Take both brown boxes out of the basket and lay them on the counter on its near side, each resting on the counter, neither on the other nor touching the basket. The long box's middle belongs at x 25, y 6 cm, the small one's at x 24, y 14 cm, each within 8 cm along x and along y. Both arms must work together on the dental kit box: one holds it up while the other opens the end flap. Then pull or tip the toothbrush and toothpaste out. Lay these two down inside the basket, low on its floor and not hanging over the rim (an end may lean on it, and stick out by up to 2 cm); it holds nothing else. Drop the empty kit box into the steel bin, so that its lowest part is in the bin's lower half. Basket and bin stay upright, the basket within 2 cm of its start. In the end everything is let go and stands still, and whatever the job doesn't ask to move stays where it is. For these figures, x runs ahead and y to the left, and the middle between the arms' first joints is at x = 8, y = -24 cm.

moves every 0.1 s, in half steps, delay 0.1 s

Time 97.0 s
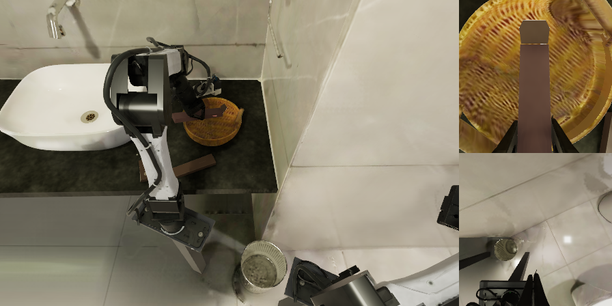C556 R602611290520588544591500459000 L474661394526596510546496411032

L494476481488472529490
L502474496486482531490
L507466523490490533490
L509468539492494533490
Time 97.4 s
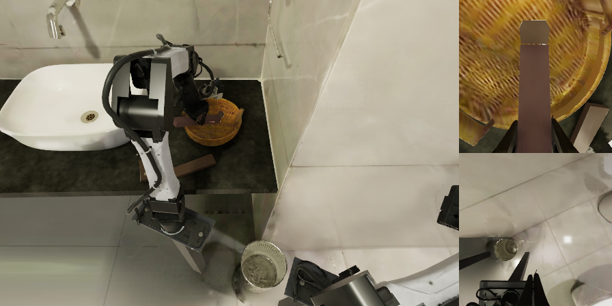C556 R602611290520588544591500459000 L475660389513599501554493416032

L509470537494500535490
L512470536497504538490
L511468538499508538490
L511468538501508538490
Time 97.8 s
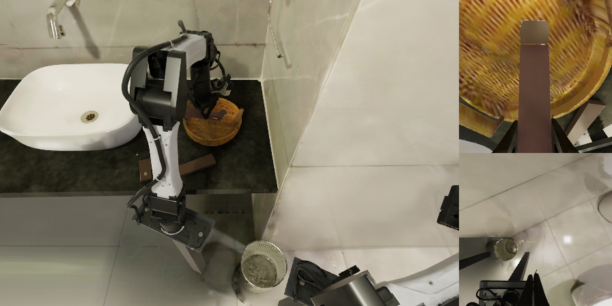C556 R602611290520588544591500459000 L478657393496600491553495416032

L502474531505504527490
L497480524508502517490
L492482515507500509490
L492482515507500505490
